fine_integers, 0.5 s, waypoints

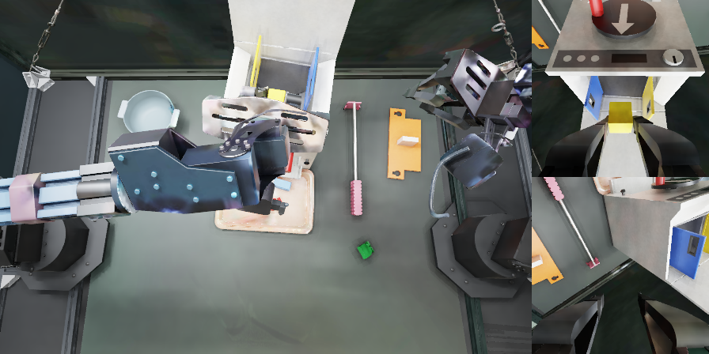R 212 -223 278, 37 41 -83, 26 81 52, 35. L 205 -7 297, 69 -14 -71, 18 98 -2, 23. Camera -5 0 703, 22 2 -98, 1 -100 -1
21209,-22299,27829,5203,26967,7168,3514,20472,-698,29722,1985,23604,-1124,2304

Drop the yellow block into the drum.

21208,-22283,27828,5207,26962,7177,3604,26876,-1474,26300,1550,23386,-677,0
